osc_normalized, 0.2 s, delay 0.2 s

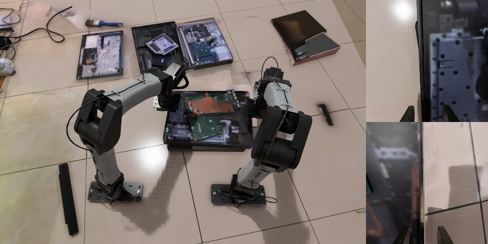R 304 -309 72, 16 0 -99, -8 -100 -1, 30. L 327 40 78, 17 -3 -98, -11 -99 1, 30. Camera -146 -41 847, 47 2 -88, 2 -100 -1

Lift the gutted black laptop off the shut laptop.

[-0.001, 0.000, -0.022, 0.000, 0.000, 0.000, 0.36, -0.001, 0.000, -0.028, -0.005, 0.006, -0.001, 0.36]
